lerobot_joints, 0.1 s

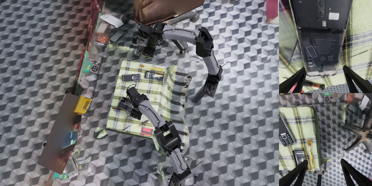R joints 2 121 108 -65 -1 -8, 458 -292 103, 18 3 -98, 17 -99 0, 86. L joints -34 128 100 -57 3 -34, 365 57 16, 3 -6 -100, -2 -100 6, 92. Camera 249 327 1296, 12 -27 -95, -92 -40 0
{"right_j1.pos": 1.7, "right_j2.pos": 121.4, "right_j3.pos": 107.7, "right_j4.pos": -64.7, "right_j5.pos": -0.8, "right_j6.pos": -8.2, "right_grip.pos": 93, "left_j1.pos": -34.1, "left_j2.pos": 128.3, "left_j3.pos": 99.7, "left_j4.pos": -57.0, "left_j5.pos": 2.5, "left_j6.pos": -33.7, "left_grip.pos": 100}

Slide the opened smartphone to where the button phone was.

{"right_j1.pos": 1.7, "right_j2.pos": 121.4, "right_j3.pos": 107.7, "right_j4.pos": -64.7, "right_j5.pos": -0.8, "right_j6.pos": -8.2, "right_grip.pos": 94, "left_j1.pos": -34.1, "left_j2.pos": 128.4, "left_j3.pos": 100.1, "left_j4.pos": -56.5, "left_j5.pos": 3.0, "left_j6.pos": -33.4, "left_grip.pos": 100}
